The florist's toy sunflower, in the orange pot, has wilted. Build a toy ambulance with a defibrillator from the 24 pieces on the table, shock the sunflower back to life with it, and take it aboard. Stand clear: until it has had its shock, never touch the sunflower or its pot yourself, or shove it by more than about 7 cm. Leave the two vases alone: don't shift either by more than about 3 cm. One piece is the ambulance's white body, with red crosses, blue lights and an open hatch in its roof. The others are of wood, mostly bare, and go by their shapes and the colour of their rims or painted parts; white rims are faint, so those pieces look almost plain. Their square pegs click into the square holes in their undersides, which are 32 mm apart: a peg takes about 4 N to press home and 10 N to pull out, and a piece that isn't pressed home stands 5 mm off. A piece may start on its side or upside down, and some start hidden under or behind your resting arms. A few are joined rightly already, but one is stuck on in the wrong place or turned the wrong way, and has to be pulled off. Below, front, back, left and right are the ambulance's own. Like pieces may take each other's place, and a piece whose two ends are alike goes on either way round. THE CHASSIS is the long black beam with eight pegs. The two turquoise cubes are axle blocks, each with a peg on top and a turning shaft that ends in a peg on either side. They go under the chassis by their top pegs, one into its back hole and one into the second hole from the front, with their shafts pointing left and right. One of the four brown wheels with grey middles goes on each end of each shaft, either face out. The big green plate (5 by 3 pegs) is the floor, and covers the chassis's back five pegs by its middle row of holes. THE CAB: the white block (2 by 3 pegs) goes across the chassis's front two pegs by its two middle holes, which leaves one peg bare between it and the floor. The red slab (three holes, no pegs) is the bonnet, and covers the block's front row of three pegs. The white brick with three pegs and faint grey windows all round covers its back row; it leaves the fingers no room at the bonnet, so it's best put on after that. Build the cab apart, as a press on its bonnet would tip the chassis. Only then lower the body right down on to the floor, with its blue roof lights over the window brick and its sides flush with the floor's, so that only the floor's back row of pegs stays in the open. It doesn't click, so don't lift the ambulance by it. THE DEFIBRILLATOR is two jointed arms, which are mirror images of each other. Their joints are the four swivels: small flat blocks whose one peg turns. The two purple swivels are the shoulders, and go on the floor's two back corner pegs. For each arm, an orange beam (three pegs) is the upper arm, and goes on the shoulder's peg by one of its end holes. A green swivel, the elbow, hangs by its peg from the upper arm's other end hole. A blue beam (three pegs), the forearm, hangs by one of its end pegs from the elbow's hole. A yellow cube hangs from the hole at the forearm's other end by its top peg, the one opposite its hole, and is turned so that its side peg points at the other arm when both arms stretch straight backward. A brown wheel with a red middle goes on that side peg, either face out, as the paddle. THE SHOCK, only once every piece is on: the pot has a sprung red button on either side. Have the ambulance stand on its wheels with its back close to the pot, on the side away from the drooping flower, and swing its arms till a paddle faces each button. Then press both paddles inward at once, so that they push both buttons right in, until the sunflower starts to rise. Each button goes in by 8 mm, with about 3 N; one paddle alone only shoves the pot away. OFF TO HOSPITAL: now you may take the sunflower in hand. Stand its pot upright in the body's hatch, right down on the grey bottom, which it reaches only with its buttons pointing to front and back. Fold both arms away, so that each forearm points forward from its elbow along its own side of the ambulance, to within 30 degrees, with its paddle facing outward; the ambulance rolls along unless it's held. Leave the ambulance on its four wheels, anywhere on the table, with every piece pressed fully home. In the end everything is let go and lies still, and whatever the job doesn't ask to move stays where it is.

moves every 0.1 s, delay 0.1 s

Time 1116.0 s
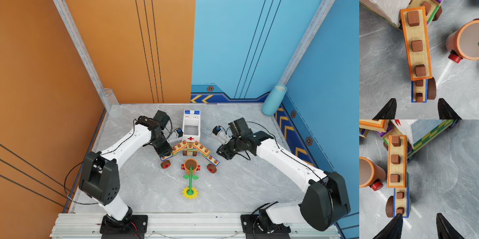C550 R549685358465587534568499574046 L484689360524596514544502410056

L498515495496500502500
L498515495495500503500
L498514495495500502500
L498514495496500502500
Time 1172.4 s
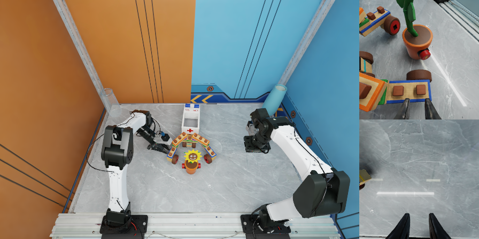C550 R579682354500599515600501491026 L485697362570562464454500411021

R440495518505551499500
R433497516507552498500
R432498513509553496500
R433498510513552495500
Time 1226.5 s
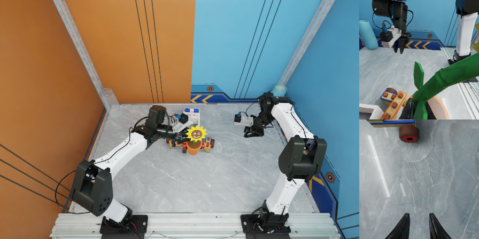C550 R583681378469595508524500597027 L518648356596526500501499400013

L495475529497471508490
L495489536495465509490
L495495539495462507490
L493494541496460505490
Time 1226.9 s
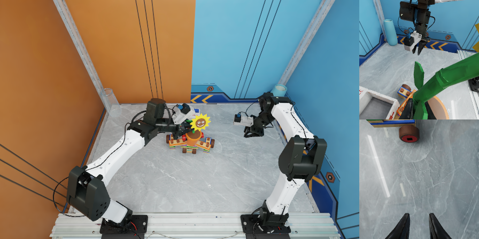C550 R583681378469595508524500597027 L518644364591536523525498403013

L492486544500459501490
L491480546503458498490
L491476548505457495490
L492474550508457492490
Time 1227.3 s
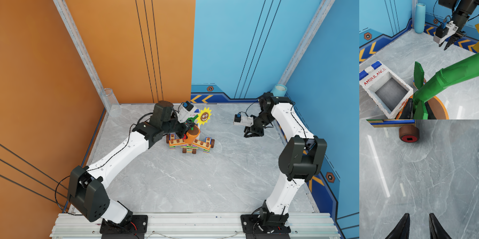C550 R583681378469595508524500597027 L516649372573547550558498418013

L493473553510456489490
L492473555512455487490
L491469555514454485490
L490465554516453483490
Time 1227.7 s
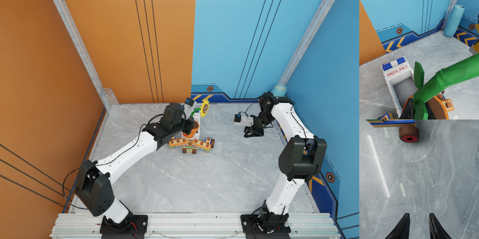C550 R583681378469595508524500597027 L515652385545547576586501448013

L489467549518457481490
L488472543519461481490
L489481530517472483490
L491487521514481485490
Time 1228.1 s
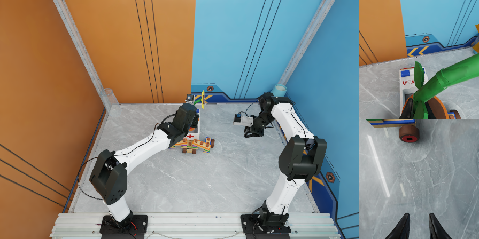C550 R583681378469595508524500597027 L513653395522539589597501476013

L494482513513488487490
L496482509511491489490
L497484507509493491490
L498486506508494491490
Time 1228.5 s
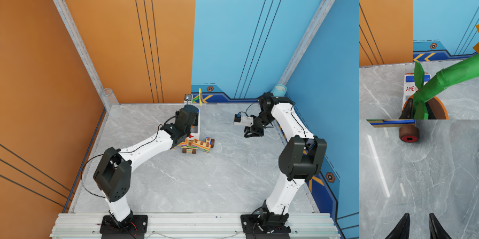C550 R583681378469595508524500597027 L512652398515533593599497485013

L499487505507495492490
L499488505507495492490
L499489505507495492490
L499489505507495492490
L499489505506495493490
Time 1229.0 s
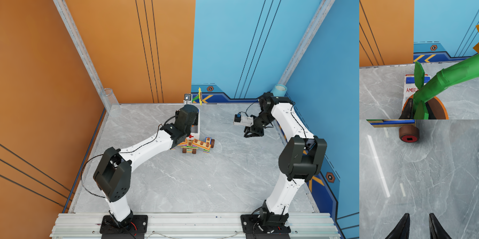C550 R583681378469595508524500597027 L512651398515532593599496485013

L499489505506495493490
L499489505506495493490
L499489505506495493490
L499489505506495493490
L500489505506496493490
L500489505506496494490
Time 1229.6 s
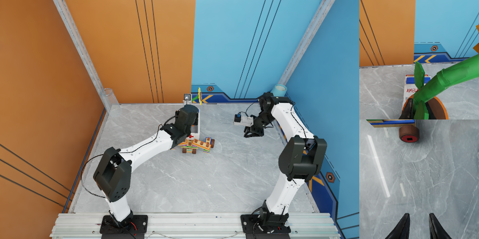C550 R583681378469595508524500597027 L511651398514531594599495487013

L501491504505497495490
L501493503504498495490
L501493503504499496490
L502493503504499496490
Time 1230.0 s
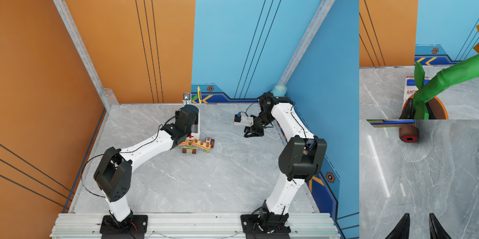C550 R583681378469595508524500597027 L511650398513530595599494488013

L502493503504499496490
L501494503504499496490
L501494503504499496490
L501494503504499496490
L501495502503499497490
L501495502503499497490
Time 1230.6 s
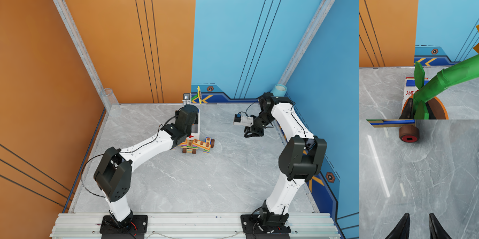C550 R583681378469595508524500597027 L511650399513529595599493488013

L501495502503499497490
L501500501503499496490
L501505500504499496490
L502509499504499496490
L502509499504498496490
L502505500505498495490
L502504501506498494490
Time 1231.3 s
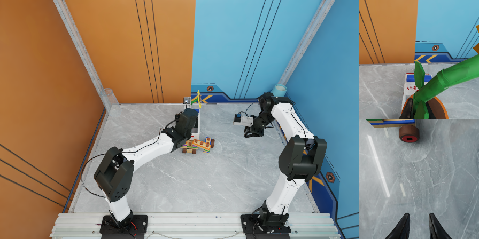C550 R583681378469595508524500597027 L511656397513530595599494488013

L501501502505498494490
L501502503505499495490
L502501503505499495490
L501501503505499495490
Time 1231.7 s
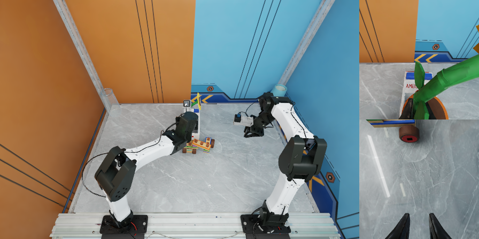C550 R583681378469595508524500597027 L511658397513529595599493489013

L501501503504499496490
L501501503504499496490
L501501503504499496490
L501503503504499496490
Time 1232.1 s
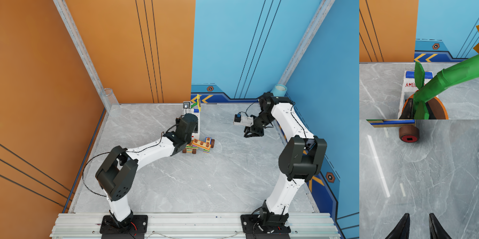C550 R583681378469595508524500597027 L511661397513528595599492489013

L501501503503499496490
L501499503503499496490
L501495502503499496490
L501494502504499496490
